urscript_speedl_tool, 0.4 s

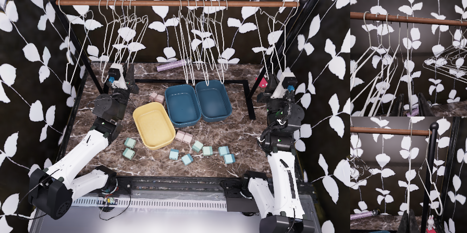R 342 554 474, 2 -20 98, 100 -2 -3, 3. L -168 552 519, 19 -29 94, 98 0 -19, 20. Camera 961, 0 87 49, 100 0 0

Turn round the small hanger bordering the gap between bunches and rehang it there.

speedl(in_tool([-0.005, 0.000, -0.002, 0.00, -0.02, 0.00]), a=5) # right
rq_move(255) # right
speedl(in_tool([0.000, 0.001, 0.000, -0.01, 0.00, 0.00]), a=5) # left
rq_move(204) # left
